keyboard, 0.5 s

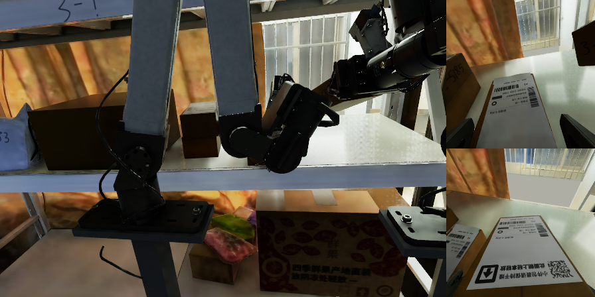R 251 88 529, -15 38 91, 99 1 16, 82. L 87 169 535, 7 10 99, 98 16 -9, 91. Camera 236, -3 35 94, 100 9 0

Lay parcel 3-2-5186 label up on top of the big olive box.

R> x41 L> d5 r6 w1 i1 q1 l3
